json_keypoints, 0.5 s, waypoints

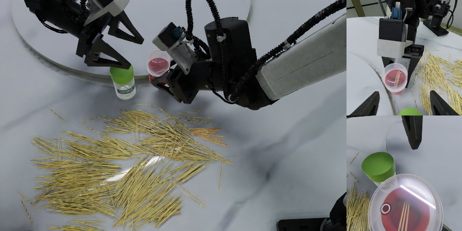R 336 -14 62, 44 75 -49, 86 -51 -1, 44. L 340 45 134, -32 -86 -40, -94 34 2, 69. Camera -62 -12 531, 53 -4 -85, -5 -100 2
{"right": {"points": [283.5, -104.9, 120.0, 309.0, 2.0, 62.1, 363.9, -30.6, 61.3]}, "left": {"points": [378.3, 148.1, 181.6, 298.7, 59.7, 134.7, 382.2, 30.0, 132.7]}}

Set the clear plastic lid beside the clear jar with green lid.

{"right": {"points": [300.0, -123.0, 124.6, 298.5, -13.0, 68.2, 355.7, -28.7, 67.1]}, "left": {"points": [378.5, 133.1, 182.8, 300.5, 43.6, 135.9, 382.8, 15.2, 134.2]}}
